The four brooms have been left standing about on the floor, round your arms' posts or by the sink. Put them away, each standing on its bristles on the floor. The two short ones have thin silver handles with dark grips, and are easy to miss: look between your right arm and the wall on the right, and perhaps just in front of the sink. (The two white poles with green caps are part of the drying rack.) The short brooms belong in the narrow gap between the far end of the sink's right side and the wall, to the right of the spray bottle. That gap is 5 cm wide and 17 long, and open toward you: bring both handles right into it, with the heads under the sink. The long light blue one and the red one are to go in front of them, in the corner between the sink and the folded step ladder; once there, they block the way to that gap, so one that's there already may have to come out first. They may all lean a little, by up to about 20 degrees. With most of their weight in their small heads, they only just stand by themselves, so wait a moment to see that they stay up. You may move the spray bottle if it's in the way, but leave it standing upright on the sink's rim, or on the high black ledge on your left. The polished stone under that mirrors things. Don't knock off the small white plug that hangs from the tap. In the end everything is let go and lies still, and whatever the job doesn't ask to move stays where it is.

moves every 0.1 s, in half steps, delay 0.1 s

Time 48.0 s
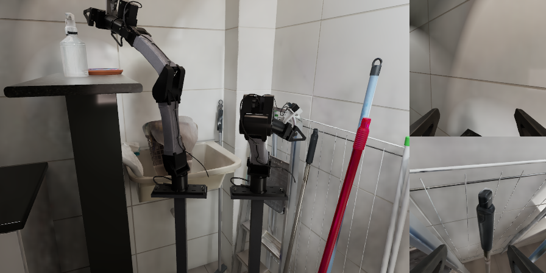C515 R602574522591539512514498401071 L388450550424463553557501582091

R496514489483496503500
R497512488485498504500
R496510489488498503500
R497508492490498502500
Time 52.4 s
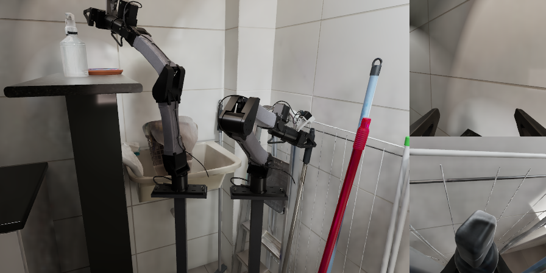C515 R613581516591539512517492402028 L388450550424463553557501582091

R445490447505508494490
R449490445505510494490
R453492445504512495490
R464486454505512494490
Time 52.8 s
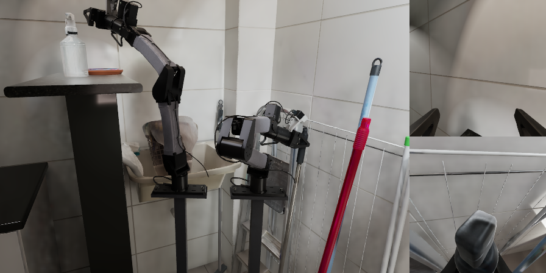C515 R604579511592536516519494402028 L388450550424463553557501582091

R472480467506514496490
R490464484505514498490
R503446499505512498490
R513434506506512496490
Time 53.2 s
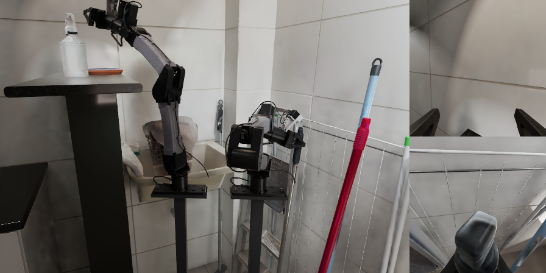C515 R600578509592536515519494402028 L388450550424463553557501582091

R514422509508510493490
R510428502509508491490
R507438499509508491490
R506450492507508490490
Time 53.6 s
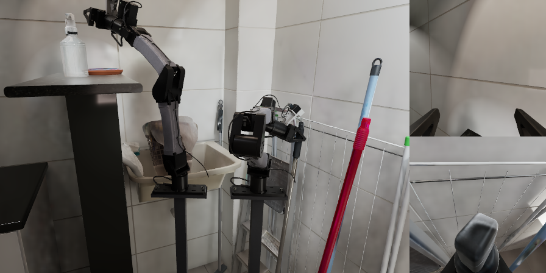C515 R601573512591538514518494402028 L388450550424463553557501582091

R505458489507508490490
R505460489505508489490
R505462489505508489490
R506462487504508491490
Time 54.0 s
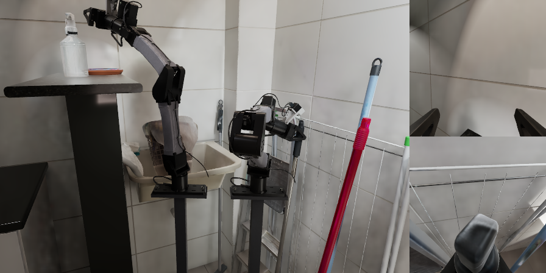C515 R601572513591538514517496402028 L388450550424463553557501582091

R506462487504508491490
R505464489504508491490
R504470491504506491490
R503480493503504493490
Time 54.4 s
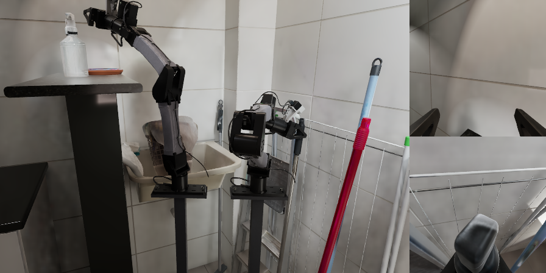C515 R602569512592536513515496401028 L388450550424463553557501582091

R502490496
R499496502
R500498504
R499500506
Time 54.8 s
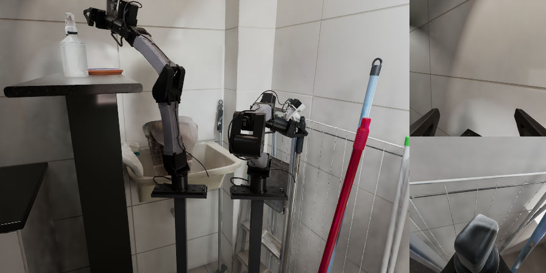C515 R602568510594534511513496401028 L388450550424463553557501582091

R499500506
R500500504
R500500504
R500500504
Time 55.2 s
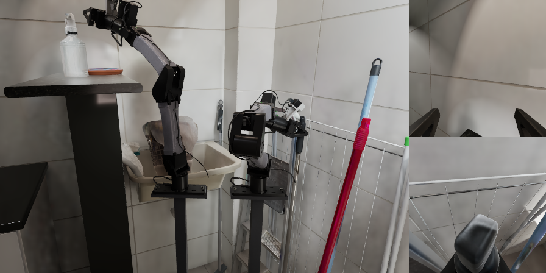C515 R602567510594533511513496401028 L388450550424463553557501582091

R500502504
R498504504
R498506504
R499506502
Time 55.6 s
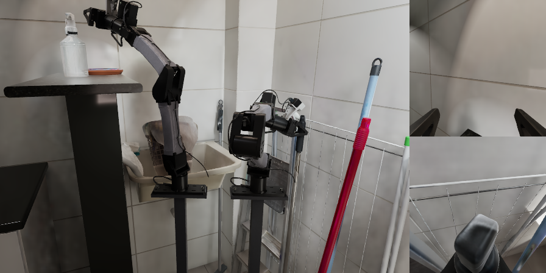C515 R602567511594532512513497401028 L388450550424463553557501582091

R499506502
R499506502
R498506499
R498506499
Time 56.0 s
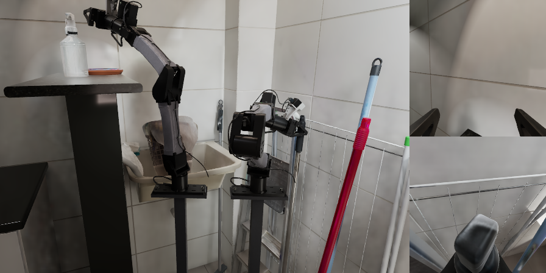C515 R602567511594533512514497401028 L388450550424463553557501582091

R499506497
R499506497
R499504497
R501504498
R498504499
R496504503
R490504506497498501490
R487502509497496501490
R481498511498494499490
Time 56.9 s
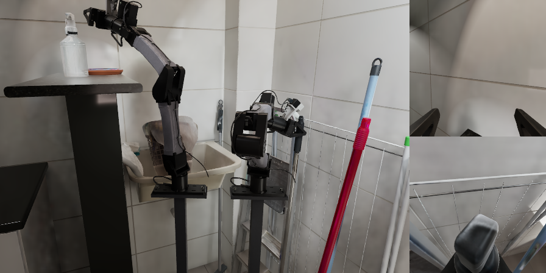C515 R601568513593534515517498402028 L388450550424463553557501582091

R479494512499494497490
R472490518499492497490
R466488519502490496490
R458484524502486496490
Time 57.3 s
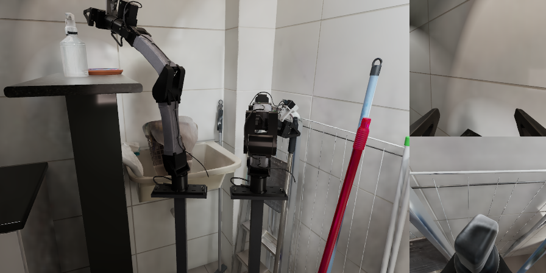C515 R596570518590535524527497404028 L388450550424463553557501582091

R451482523504484497490
R448480526505480498490
R446480525506480496490
R443480531509478495490
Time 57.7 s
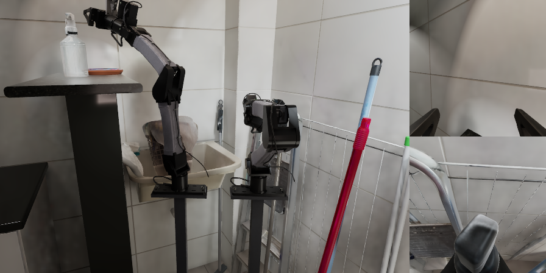C515 R586570526584537539543498410028 L388450550424463553557501582091

R443478537510478494490
R443476550509480491490
R443474564508482488490
R451472574508486488490
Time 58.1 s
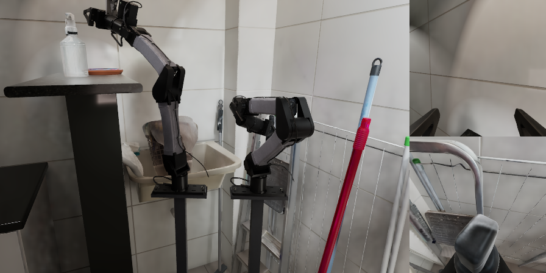C515 R574571535575536555559500419028 L388450550424463553557501582091

R460470580510488489490
R470464586509492491490
R474462592508490493490
R483462607508490497490
